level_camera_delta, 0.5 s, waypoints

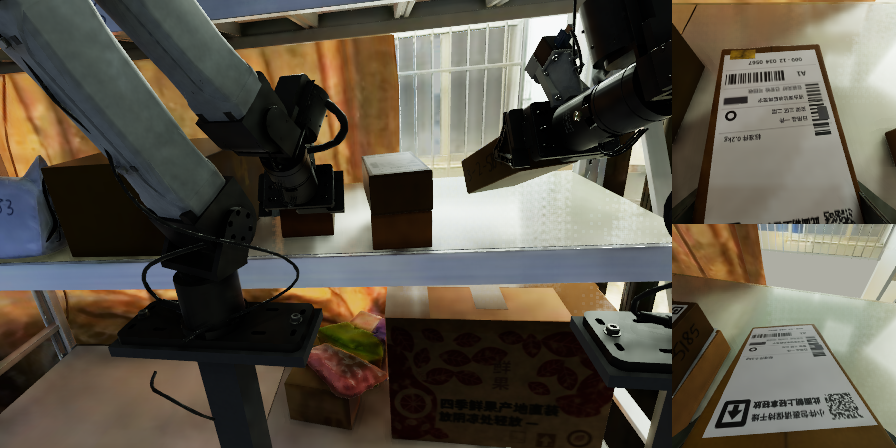R 253 113 523, -15 43 89, 99 2 15, 82. L -65 195 607, 3 63 77, 100 1 -5, 83. Camera 236, -3 35 94, 100 9 0

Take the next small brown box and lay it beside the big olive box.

R499474506508500500459 L506505500500503499509
